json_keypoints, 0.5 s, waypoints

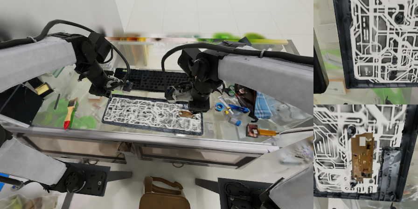R 290 -102 86, 1 0 -100, 100 -3 1, 44. L 331 244 90, 6 -1 -100, -100 6 -6, 31. Camera 54 0 550, 45 9 -89, 9 -99 -5
{"right": {"points": [289.1, -102.3, 205.8, 258.6, -101.4, 85.5, 322.3, -103.6, 86.2]}, "left": {"points": [323.4, 245.4, 209.9, 305.6, 246.1, 88.6, 356.0, 242.9, 91.7]}}

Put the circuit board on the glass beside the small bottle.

{"right": {"points": [287.4, -84.8, 153.1, 254.2, -84.2, 33.5, 317.8, -87.8, 32.8]}, "left": {"points": [327.1, 245.3, 198.6, 321.8, 245.2, 77.0, 362.1, 243.4, 82.1]}}
